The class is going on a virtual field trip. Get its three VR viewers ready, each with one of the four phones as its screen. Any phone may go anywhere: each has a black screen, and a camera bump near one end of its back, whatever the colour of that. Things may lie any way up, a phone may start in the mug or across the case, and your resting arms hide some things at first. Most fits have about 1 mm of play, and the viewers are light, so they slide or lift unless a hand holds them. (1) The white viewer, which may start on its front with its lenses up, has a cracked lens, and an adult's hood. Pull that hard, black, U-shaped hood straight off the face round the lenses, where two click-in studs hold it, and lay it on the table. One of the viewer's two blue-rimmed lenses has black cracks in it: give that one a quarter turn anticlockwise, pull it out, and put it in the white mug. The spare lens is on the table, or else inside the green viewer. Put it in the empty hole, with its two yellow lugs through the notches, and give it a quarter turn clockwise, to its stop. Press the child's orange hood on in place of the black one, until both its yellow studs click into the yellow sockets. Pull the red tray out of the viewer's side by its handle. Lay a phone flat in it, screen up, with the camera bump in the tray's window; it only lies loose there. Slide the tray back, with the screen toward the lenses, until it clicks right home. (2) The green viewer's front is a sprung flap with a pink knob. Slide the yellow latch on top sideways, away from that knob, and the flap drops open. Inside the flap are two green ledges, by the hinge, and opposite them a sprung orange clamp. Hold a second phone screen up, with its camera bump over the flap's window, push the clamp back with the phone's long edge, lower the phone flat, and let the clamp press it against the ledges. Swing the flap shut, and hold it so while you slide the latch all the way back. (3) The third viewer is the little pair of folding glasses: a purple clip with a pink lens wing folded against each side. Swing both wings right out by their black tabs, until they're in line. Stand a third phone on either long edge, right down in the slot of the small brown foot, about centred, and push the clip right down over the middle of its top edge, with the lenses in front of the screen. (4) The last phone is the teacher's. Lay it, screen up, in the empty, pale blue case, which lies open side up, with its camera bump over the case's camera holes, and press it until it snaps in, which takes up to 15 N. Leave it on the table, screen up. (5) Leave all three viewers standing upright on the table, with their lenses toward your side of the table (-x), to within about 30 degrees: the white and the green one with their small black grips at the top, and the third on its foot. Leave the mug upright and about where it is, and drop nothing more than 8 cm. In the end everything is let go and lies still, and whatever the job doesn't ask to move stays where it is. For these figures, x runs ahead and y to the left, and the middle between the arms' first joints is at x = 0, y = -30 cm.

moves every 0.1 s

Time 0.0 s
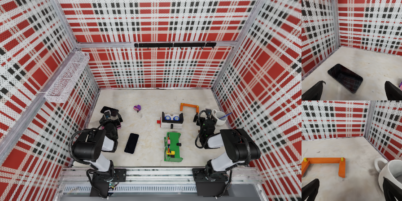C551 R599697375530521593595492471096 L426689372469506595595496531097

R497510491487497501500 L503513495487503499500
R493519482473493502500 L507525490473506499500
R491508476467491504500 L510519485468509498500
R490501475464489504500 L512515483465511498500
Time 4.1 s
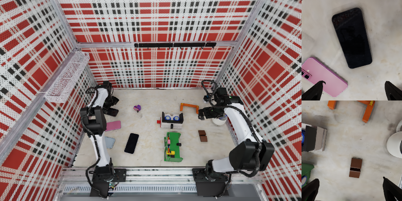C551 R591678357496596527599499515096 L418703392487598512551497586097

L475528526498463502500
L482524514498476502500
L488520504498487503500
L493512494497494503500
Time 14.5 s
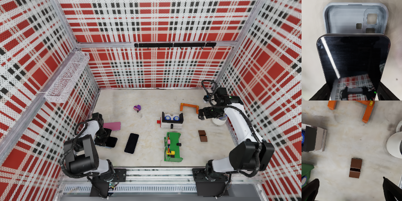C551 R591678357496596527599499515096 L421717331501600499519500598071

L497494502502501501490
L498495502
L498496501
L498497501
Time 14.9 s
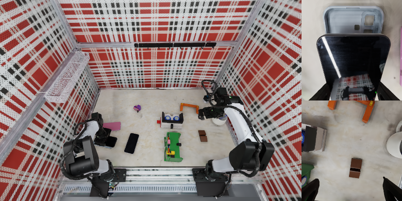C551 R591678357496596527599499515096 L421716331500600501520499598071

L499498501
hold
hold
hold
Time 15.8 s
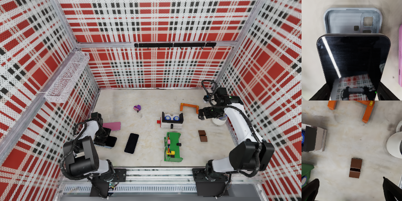C551 R591678357496596527599499515096 L420715331500600501520499598071

L487507506502502500490
L482512506
L482516507501501500490
L488515505
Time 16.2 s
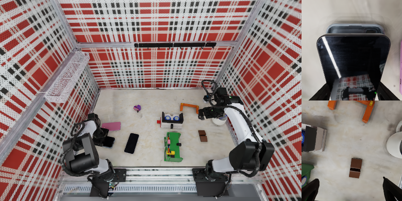C551 R591678357496596527599499515096 L416718331500600501520499598071

L494512503500501500490
L498508502
L500508500
L500507499
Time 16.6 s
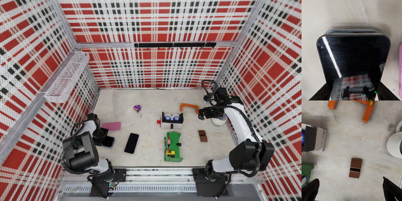C551 R591678357496596527599499515096 L415719332500600502520498598071

L500507499
L500507498
L500507498
L500506498
L501505497
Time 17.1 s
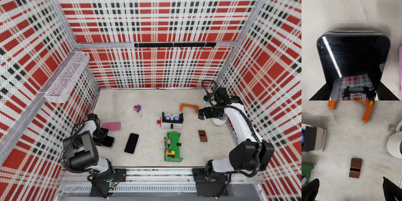C551 R591678357496596527599499515096 L414720333500600502521498598071

L501504497
L500502498
hold
hold
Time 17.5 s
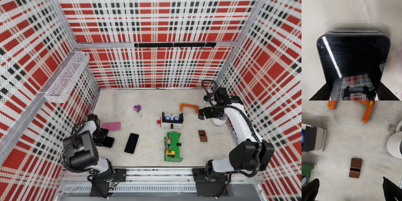C551 R591678357496596527599499515096 L414720332500600501520499598071

hold
L500503501
L500506502501500500490
L500506502
L500506500
L500500500
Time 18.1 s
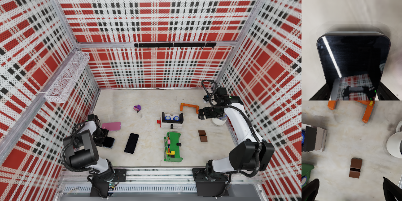C551 R591678357496596527599499515096 L414721332500600501520499598071

hold
L500499500
L500498500
L500497501
L500496501
L500496501
L500496501501500500514
L500496501501500500512
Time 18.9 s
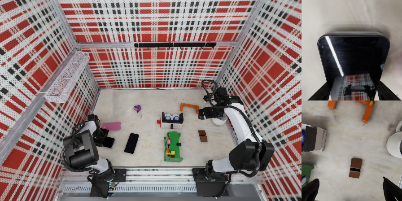C551 R591678357496596527599499515096 L414721332500600502520498598078

L500496501500500500509
L500496501
L500496501
L500496502
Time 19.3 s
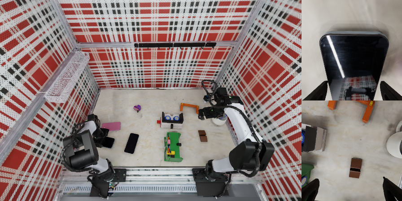C551 R591678357496596527599499515096 L414721332500600501520499598083

L500490500
L501483498499500500500
L501483498
L501486499
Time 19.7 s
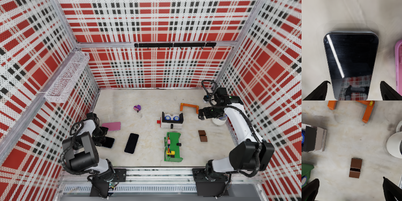C551 R591678357496596527599499515096 L414716333500600502520498598083

L502495498499500499460
L502500498499500499460
L501502499499500500468
L501501500500500500487
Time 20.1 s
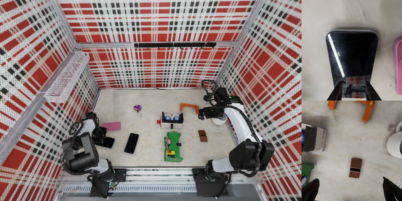C551 R591678357496596527599499515096 L414716333500600501520499598034

L501501500500500500493
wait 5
L500505501
L499509502501500500500
L499511503
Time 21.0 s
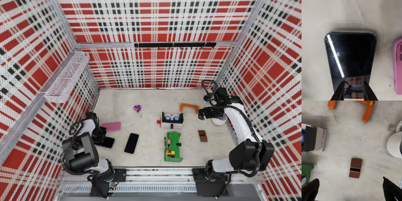C551 R591678357496596527599499515096 L414716333500600502520498598031

L500514501
L500515500
L501516499
L501517498
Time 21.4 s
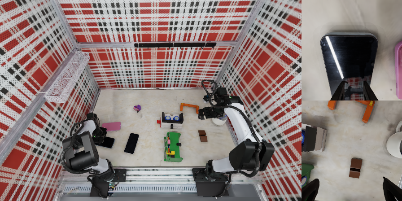C551 R591678357496596527599499515096 L414719333499600503520497598031

L501517499
L501517499
L501517499
L501519498
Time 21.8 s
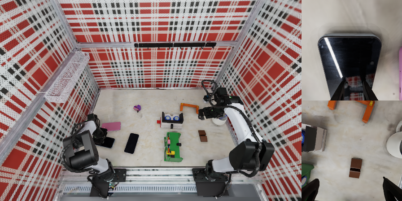C551 R591678357496596527599499515096 L414721333499600503520497598031

L502521497
L502521497
L502523497
L502526497497500499500
L502527496497500499500
L500500500500500500500
L500500500
L501502499
L500502500
R496500493500490495460 L503487497498502499500
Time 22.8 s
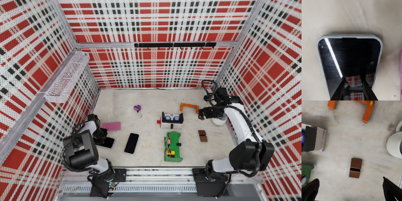C551 R591678357496596527599499516087 L414721333499600503520497598031

R492501485500480489460 L507473494497504498500
R485500478500470485461 L516464495503515497500
R479497474501464482482 L525463497509525497500
R478495473502462482490 L535473497513534497500
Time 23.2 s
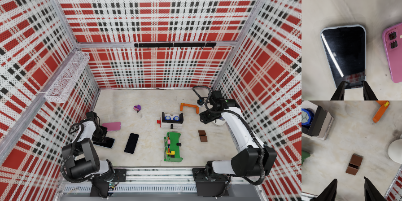C551 R585679351500596527590488542039 L417710334499599511534490594031

R479498471501462481500 L540483499514538497500
R480499471500462481500 L543491494512540496530
R480500472500463481500 L543493492512540496530
R480500472500463481500 L542492493513540496515
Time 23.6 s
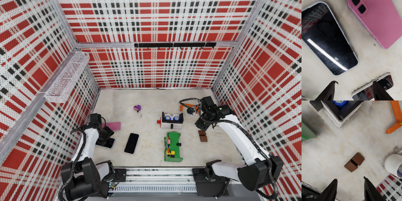C551 R576679342505596529563474573039 L429706332507597523565478572060

R481500472500464481500 L543491494514540497500
R482499472500464481500 L543491496514540497500
R482499472500464481500 L543490498515540497500
R482500472500464480500 L542490498515540497500
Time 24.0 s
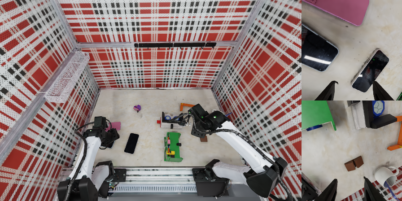C551 R567679333508594532525467591039 L441702330519593532587469538060

R482501472501465480500 L542489497515540497500
R483501473501465480500 L543489497516540497500
R483500474501465480500 L543488498516540497500
R483498475502465481500 L544486499517540496500
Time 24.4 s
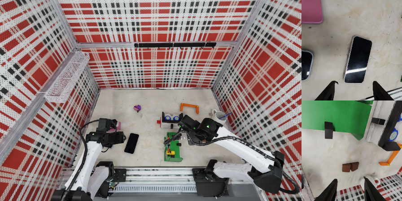C551 R558680324509593537482465592039 L453698328534588534594465498060

R482498476502464480500 L544482502519540496500
R481500476502464480500 L544482502520540496500
R481500476502464479500 L544482503520540495500
R480499476503463480500 L544481503520540495500
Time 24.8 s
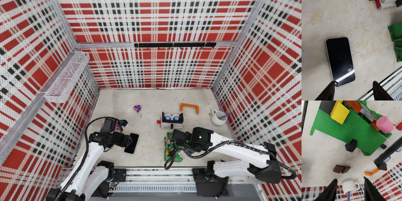C551 R549682314508591540442471576039 L464696325547583529584466458060

R479497477503463480500 L545480503521541495500
R478495477503462481500 L546478504522541494500
R477494478503462481500 L547475505523541493500
R475495477504461482500 L547474505523541492500
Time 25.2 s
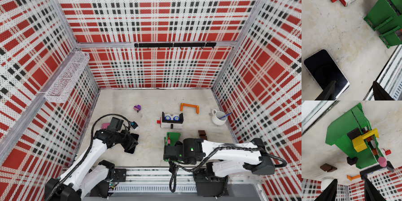C551 R540683305506590544413483547039 L476694323558580518560473425060

R472495477504461483500 L547473504523541492500
R474500480504463484500 L546474502521541492500
R477504484504466485500 L546476499520542492500
R489506495504478489500 L544477499519540492500
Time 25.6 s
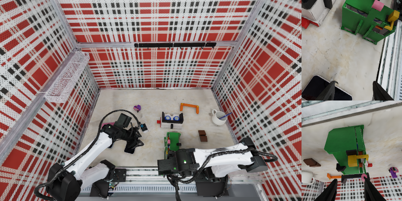C551 R532684298502589546401495514039 L487690322564577504525484405060

R498507504504488493500 L543478498517538492500
R503504507504495495500 L535479501514528492500
R505502506504497496500 L529481503511520492500
R503498506503498497500 L518486502507512492500
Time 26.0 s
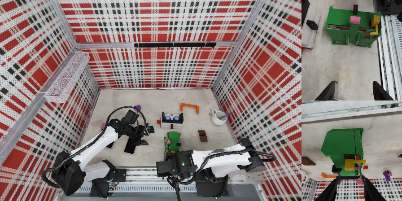C551 R531686297501589547400497507039 L495686322566575496500495400060

R504498505503498497500 L514488502504508493500
R505498505503498496500 L511490502503505493500
R505498505503498496500 L511490502502504494500
R505498504503499497500 L511490502502504494500
